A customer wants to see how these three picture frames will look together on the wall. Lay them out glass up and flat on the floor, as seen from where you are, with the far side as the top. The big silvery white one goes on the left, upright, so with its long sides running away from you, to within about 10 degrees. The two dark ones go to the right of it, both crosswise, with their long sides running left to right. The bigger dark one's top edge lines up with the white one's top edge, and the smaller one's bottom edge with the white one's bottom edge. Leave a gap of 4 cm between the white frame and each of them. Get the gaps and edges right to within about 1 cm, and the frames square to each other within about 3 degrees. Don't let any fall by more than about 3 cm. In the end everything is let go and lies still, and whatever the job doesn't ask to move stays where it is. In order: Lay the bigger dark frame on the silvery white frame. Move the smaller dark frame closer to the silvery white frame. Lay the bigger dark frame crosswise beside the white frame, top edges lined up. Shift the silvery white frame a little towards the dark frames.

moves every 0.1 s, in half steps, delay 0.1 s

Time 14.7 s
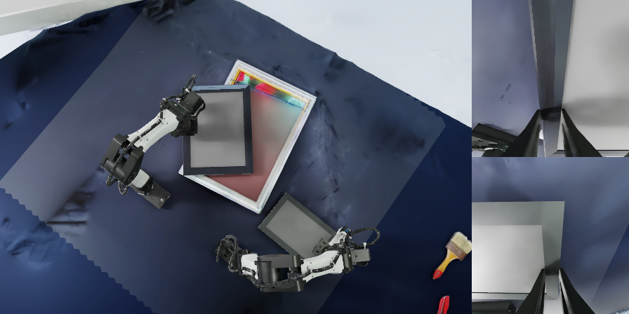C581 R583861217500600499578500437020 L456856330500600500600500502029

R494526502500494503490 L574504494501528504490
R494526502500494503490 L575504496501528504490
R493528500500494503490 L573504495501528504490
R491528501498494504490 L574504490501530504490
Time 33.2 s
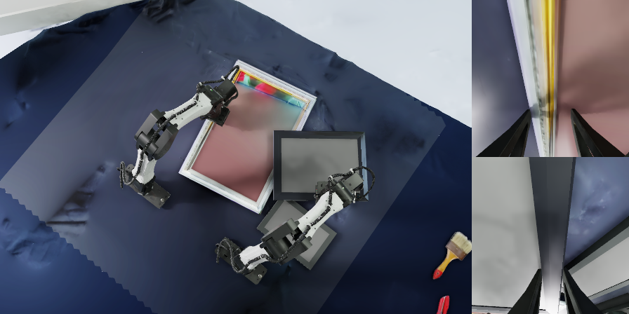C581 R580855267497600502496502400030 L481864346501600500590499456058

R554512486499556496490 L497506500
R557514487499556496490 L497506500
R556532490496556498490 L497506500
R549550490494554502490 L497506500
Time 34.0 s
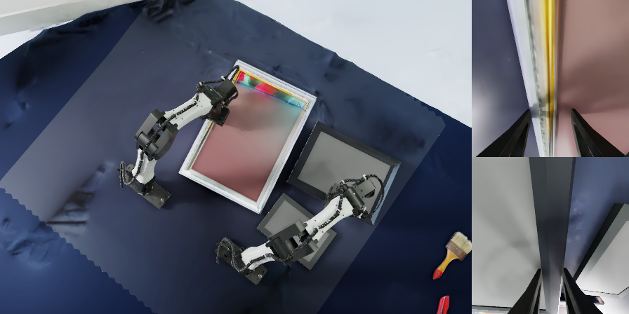C581 R589855265499600504451503413030 L481864346501600500590499456058

R539544497495522496490 L497492500
R535546495495520496490 L499486498
R533548494494518495490 L497482500
R535550495494516495490 L497478500
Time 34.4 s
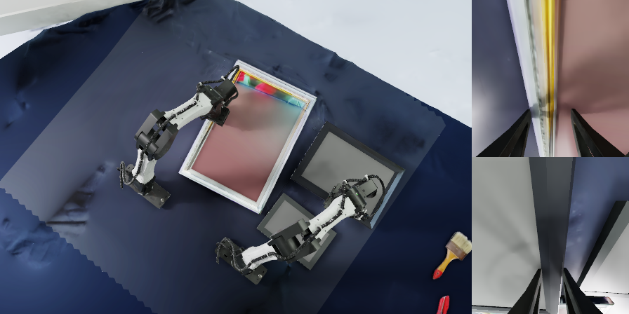C581 R591857265498600504445502417030 L481864346501600500590499456058

R537552496495514493490 L497474500
R537548496495510493490 L497474500
R535542497494508492490 L497474500
R532538497494506492490 L496474498
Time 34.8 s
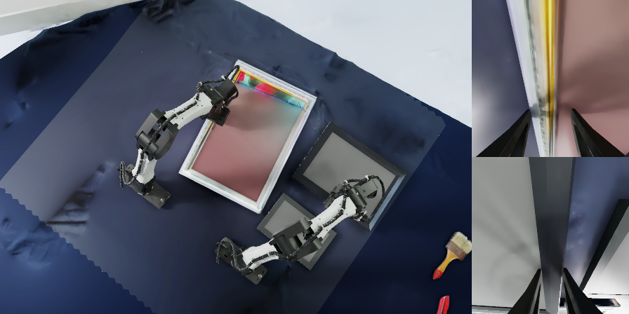C581 R592859265498600504441502419030 L481864346501600500590499456058

R530536498494506492490 L496474498
R530536498494506492490 L496474498
R529536496494504492490 L496476498
R527532496494504492490 L498480497
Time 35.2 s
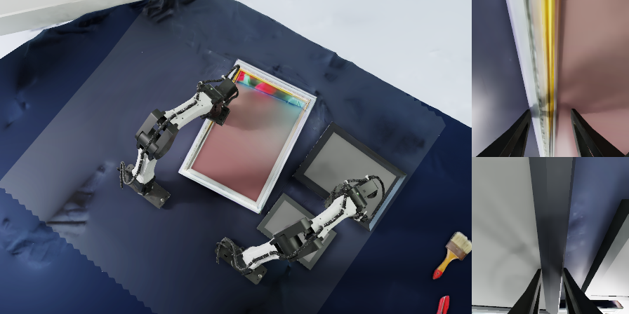C581 R592860266498600504440502420030 L481864346500600500590500455058

R523518494495502493490 L499484496
R517506493495502493490 L499486496
R511498495 L499488496
R505498497 L500488497
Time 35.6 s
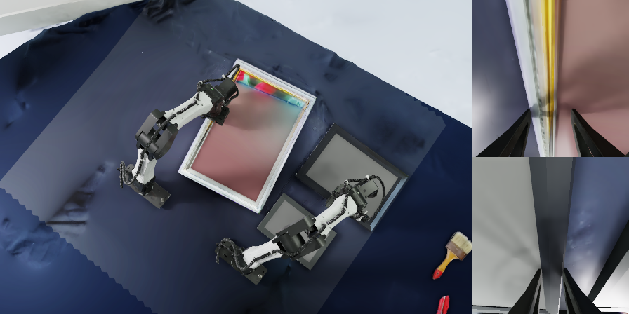C581 R595864265500600503439502420030 L480863347499600500589501455058

L500488497
L500488497
L500488497
L502490499
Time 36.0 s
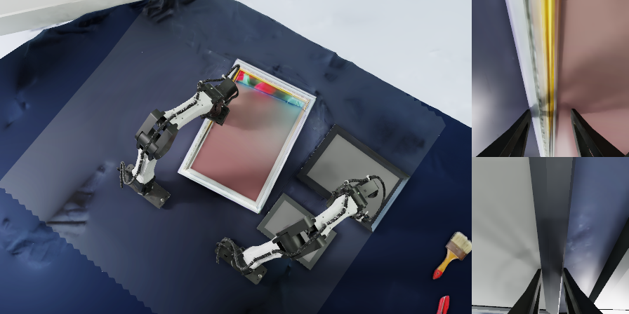C581 R596863265501600502439502421030 L480863346499600499590501456058

L503492500
L504494502
L507496503
L507498503
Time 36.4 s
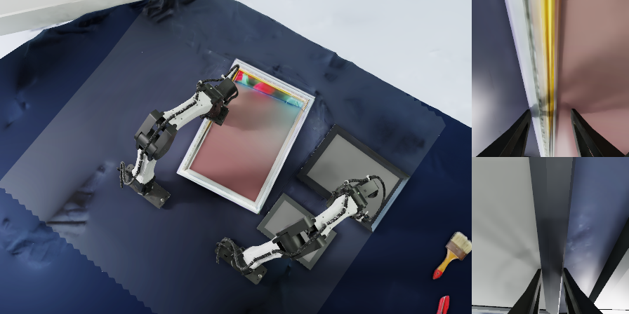C581 R596863265501600502439502421030 L479862346498600499590502456058

L507498503
L508498504
L508498504
L510498503
L507498503
L508498504
L512492504502502496490
L517488503502506496490
L527488503502514496490
L540488504502520496490
R501504502 L551490503501528494490
R503508505 L561496503500532493490
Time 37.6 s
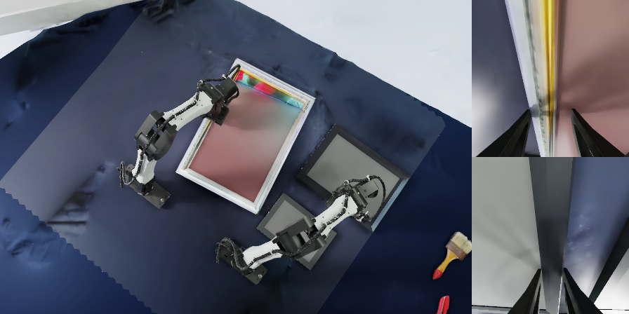C581 R596863265501600502439502421030 L480860346496600501588504453058

R505510504 L554508501497526492490
R501516502 L546518499493520493490
R500520500 L540530498491516494490
R500518500 L535538497490512497490
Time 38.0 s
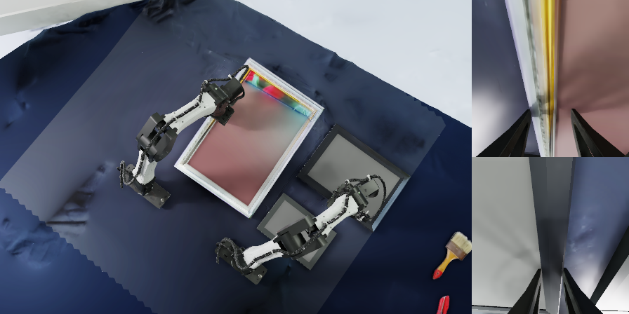C581 R596864265501600502439502421030 L484856347497600505582505444058

R500514500 L532544497489508495490
R500512500 L532544497491506494490
R500512500 L532544497493504493490
R500512500 L533548498493504493490
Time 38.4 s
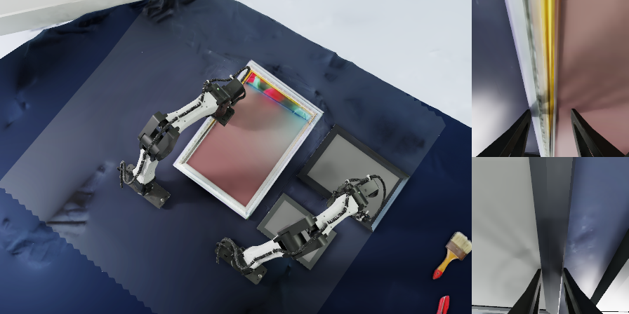C581 R596865265501600502439502421030 L484857347496600504581506442058

R500512500 L530552498493504493490
R498512501 L529552496491504494490
R497512500 L530550498493504493490
R496510498 L530548498493504493490
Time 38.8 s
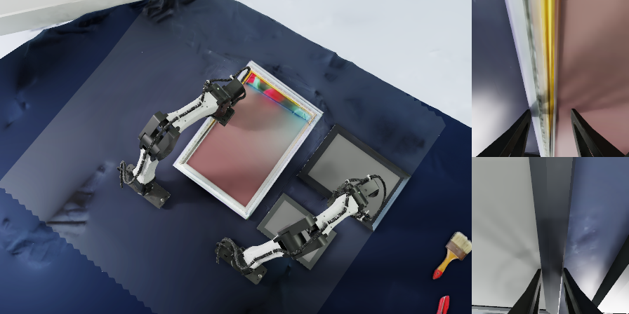C581 R597865266502600502439503421030 L484858347496600503581505442058

R495508496 L530546498493504493490
R495506496 L530546498493504493490
R493506497 L530546498493504493490
R495504496 L529540499494504492490
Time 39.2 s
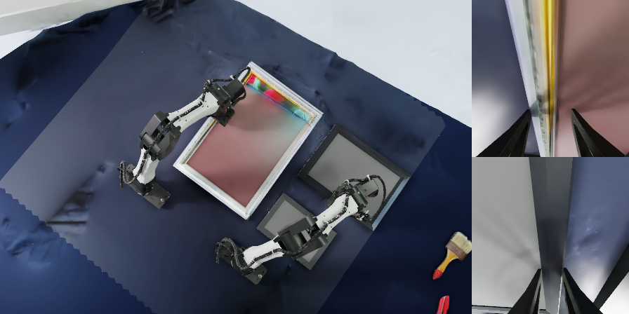C581 R597866266502600503439504421030 L485860346496600502581504442058

R495502496 L521528502498504494490
R494502495 L510514503
R494502495 L502506503
R494502495 L498502504
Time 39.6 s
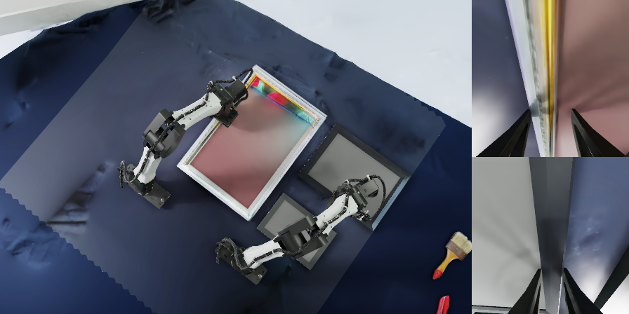C581 R597866266502600503439504421030 L488864346500600499580500440058

R494502495 L498502504
R495502496 L498502504
R495502496 L498502504
R497502495 L498502504
R498502497 L498502504
R498502497 L498502504
R498502497 L497502502
R498502497 L497502502
R498502497 L495502503
R498502497 L495502503
L495502503
R498502497 L495502503
L495502503
L497502502
R498502497498500501525 L496502501501500502523
R498500497498500501525 L496502501501500502523
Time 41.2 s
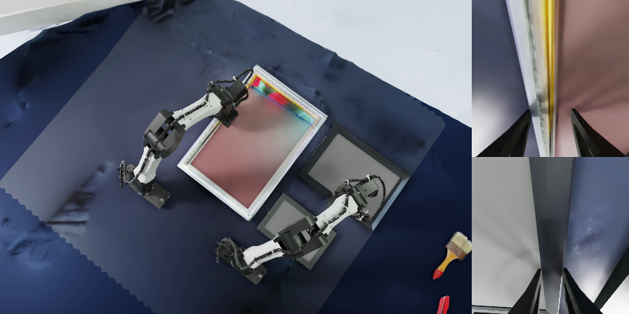C581 R597866266502600503439504421031 L489864346500600499580499440059

R499500498498500501521 L496502501500500503521
L487502492496500505500
L482502488494500509500
L482502488494500509500
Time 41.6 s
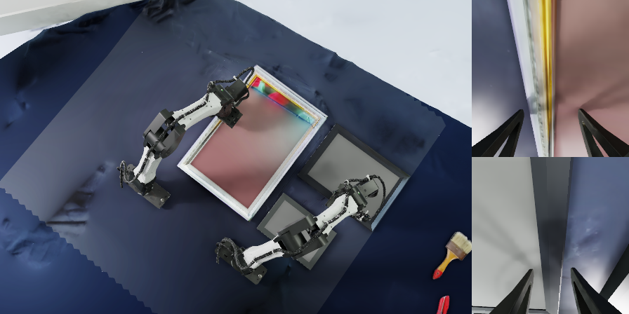C581 R597866266502600502439503421053 L491864348503600502580499440080

L483502490496500508500
R497476500 L485478489495500506500
R498450501 L486452490495500506500
R488408501502496499500 L475412493500498503500
R480372499505492497500 L468378496
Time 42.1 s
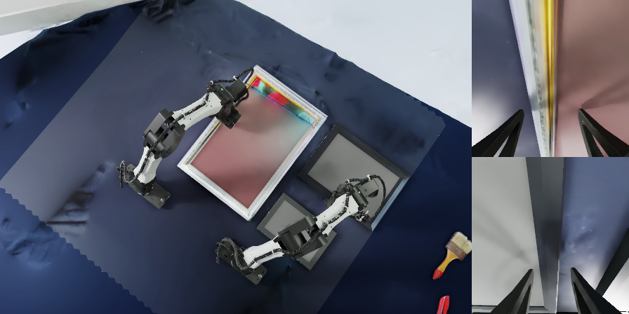C581 R596864265500600501439501421053 L489862346500600499580500440080

R443362489508482494500 L433370491510498493500
R416354486514472488500 L407368490515498490500
R402374486515466487500 L391396489515498490500
R397408490513466491500 L393428488511498495500
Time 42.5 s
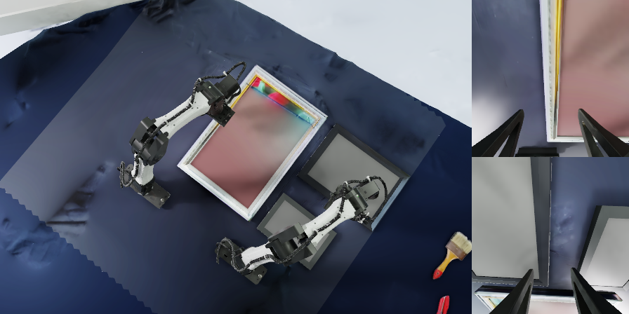C581 R587845262504600504446505416053 L479842345506600506581499441080

R411438495511468495500 L412456486508502497500
R434462497509474496500 L436474489
R444462500511478495500 L447474491505502497500
R452460502513480494500 L454474494505502497500
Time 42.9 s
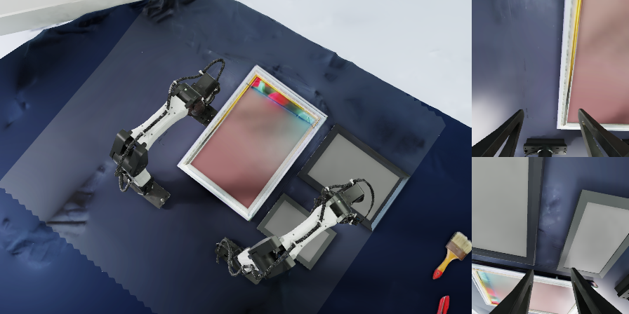C581 R577839260505600505455507411053 L469837344507599509581499441080

R453458504513480494500 L454474491507500495500
R459460504513482494500 L461474493507500495500
R462466505511484495500 L465478493505500497500
R466472504509486496500 L471482494
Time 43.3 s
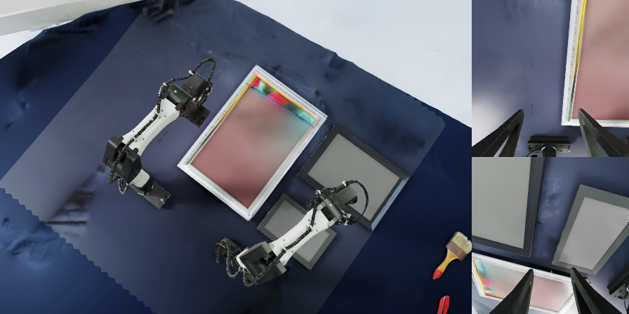C581 R572836259507599507462510408053 L463834343509599511581500441080

R469472505509488496500 L473484492503500498500
R472472505509488496500 L473486492
R471472504510488497500 L473484492502500496500
R471472504510488497500 L473484492
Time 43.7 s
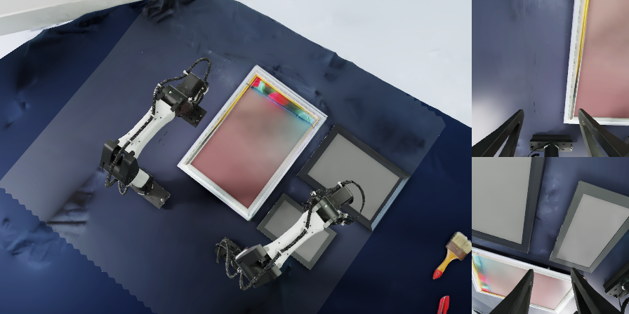C581 R569834259507599508465510407053 L460832343509599512581500441080

R475476506510490497500 L480488492
R480480507509492496500 L487490492
R483482507510494497500 L491494491
R486484508510494497500 L491494491
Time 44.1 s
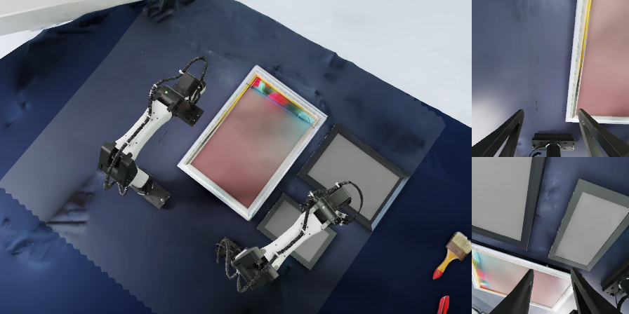C581 R567833258507599508467510406053 L458831343509599513581500441080

R487482509509494496500 L493494493
R489482508509494496500 L493494493
R491482509509494496500 L495494493
R496490508506496498500 L497494495
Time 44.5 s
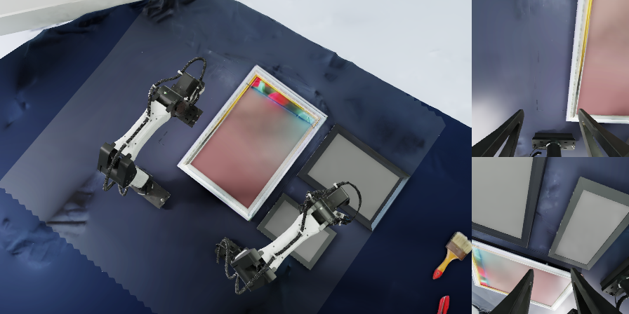C581 R566832258508599511469513406053 L457831343509599513581501441080

R499498506 L500498497
R501502504
R501502502
hold
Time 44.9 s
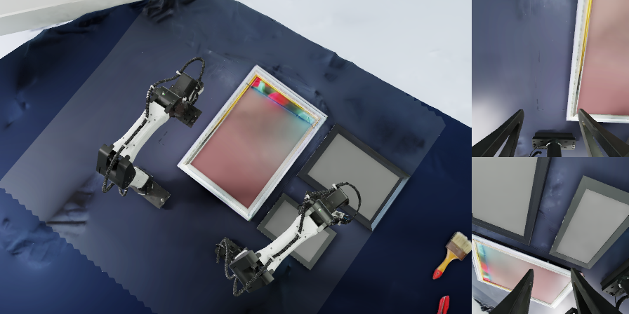C581 R565830259508599513470515406053 L457830342509599514581501441080

R503502500
R503502500
hold
hold
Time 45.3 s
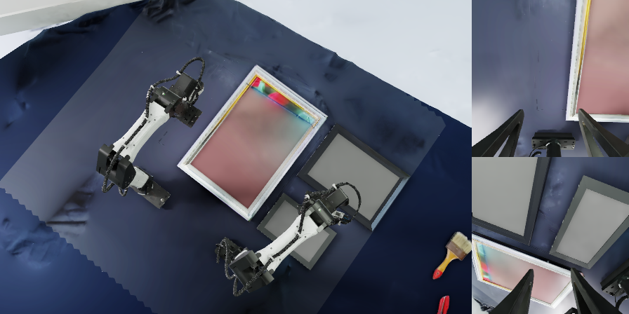C581 R565830259508599513470515406053 L457830342510599514581500441080

hold
hold
hold
hold
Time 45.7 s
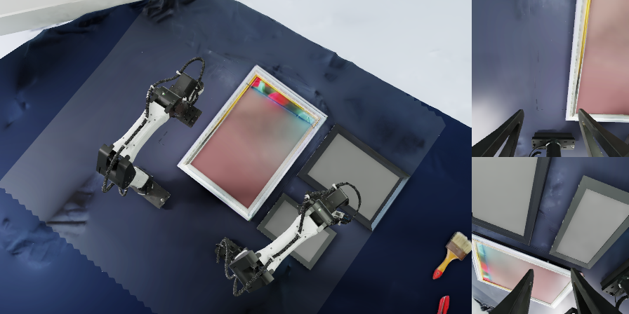C581 R565830259508599513470515406053 L457830342510599513581500441080

hold
hold
hold
hold
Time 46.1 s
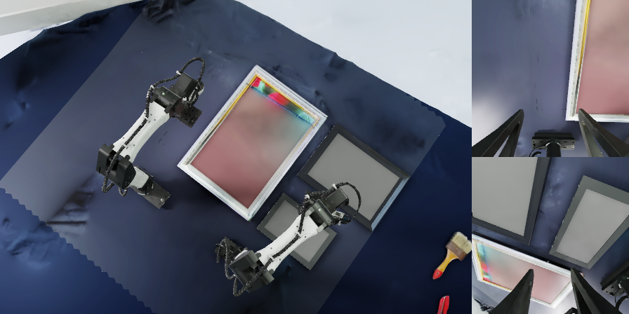C581 R565830259508599513470515406053 L457830342510599513581500441080

hold
hold
hold
hold
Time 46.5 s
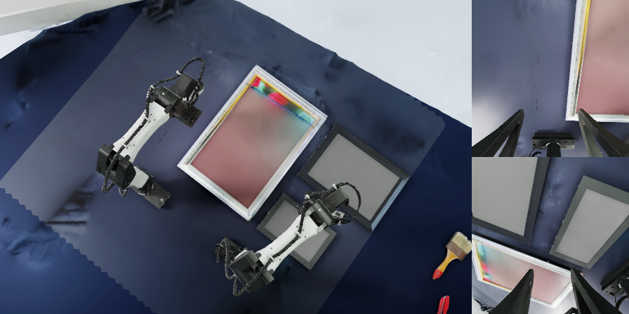C581 R565830259508599513470515406053 L457830342510599513581500441080

done
